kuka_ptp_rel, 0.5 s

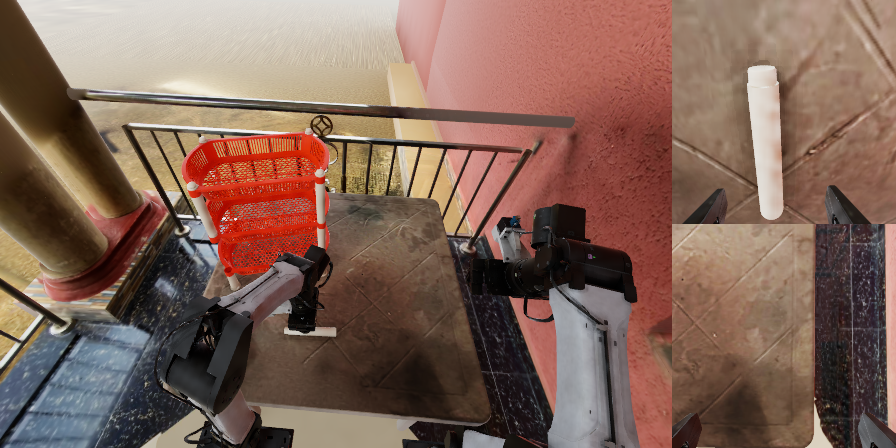R joints -13 77 98 -83 -6 -12, 280 -277 306, 47 1 -88, 0 -100 -1, 95. L joints -20 95 65 -58 0 -112, 277 127 72, 3 -2 -100, 100 2 3, 60. Camera -72 35 814, 69 4 -72, 7 -100 2

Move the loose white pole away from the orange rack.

L: PTP_REL {A1 0.17, A2 2.72, A3 -4.36, A4 6.99, A5 0.12, A6 -0.27}
L: GRIP(59.9)
